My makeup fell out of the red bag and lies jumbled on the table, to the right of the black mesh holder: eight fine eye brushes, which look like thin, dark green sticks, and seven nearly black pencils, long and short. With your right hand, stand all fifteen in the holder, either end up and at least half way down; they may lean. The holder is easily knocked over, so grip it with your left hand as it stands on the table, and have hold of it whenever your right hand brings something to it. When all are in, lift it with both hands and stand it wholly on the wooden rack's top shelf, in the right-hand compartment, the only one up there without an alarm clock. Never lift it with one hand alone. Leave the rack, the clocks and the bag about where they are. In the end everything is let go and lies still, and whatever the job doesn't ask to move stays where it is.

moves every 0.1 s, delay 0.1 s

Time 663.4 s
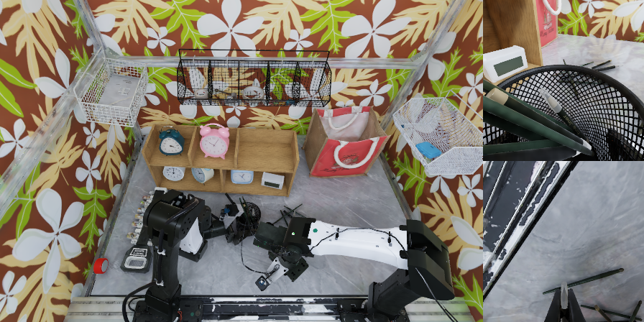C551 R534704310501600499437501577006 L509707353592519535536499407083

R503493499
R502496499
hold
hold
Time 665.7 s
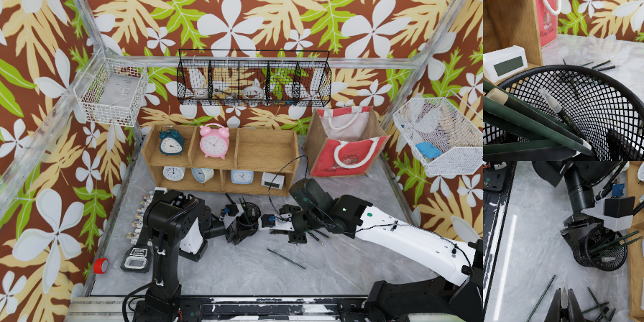C551 R522676330436576511495481598006 L509707353592519535536499407083

R479468530499517527495
R479467530500517527495
R480465531500518527495
R479465533500518528495
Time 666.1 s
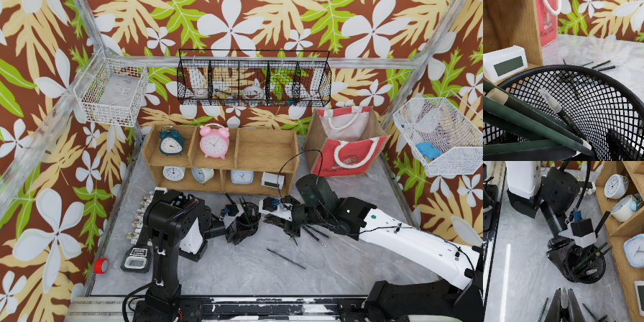C551 R517670336424562521514485598006 L509707353592519535536499407083

R479465535501519528495
R474471540501519527495
R469478544502519525495
R475487538502515519495
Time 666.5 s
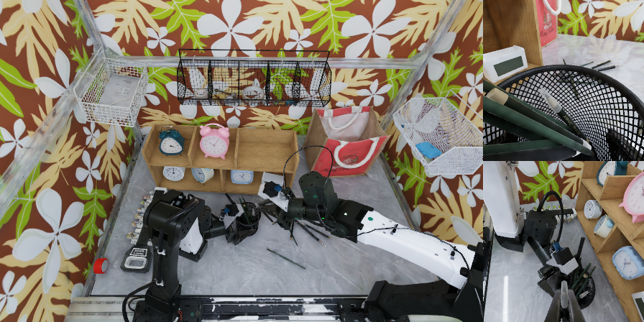C551 R511662343416545532532493595006 L509707353592519535536499407083

R476498534502513516495
R476502533503512516495
R481517527503510514495
R489530520503508511495
